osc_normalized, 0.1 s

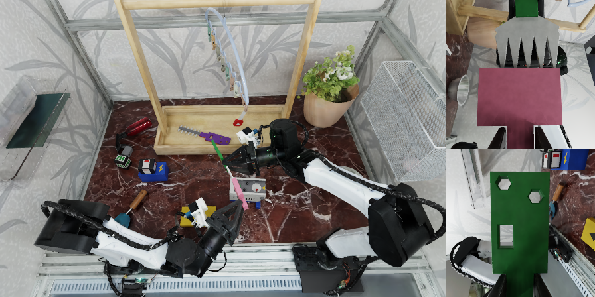R 226 0 239, -6 97 -22, -3 -22 -97, 22. L 92 -26 240, 78 -62 8, 3 17 99, 23. Camera -145 2 867, 56 1 -83, -2 -100 -3

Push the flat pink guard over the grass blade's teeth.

[-0.002, 0.004, 0.000, 0.000, 0.001, 0.008, 1.00, 0.001, 0.003, 0.001, -0.003, 0.007, 0.000, 1.00]
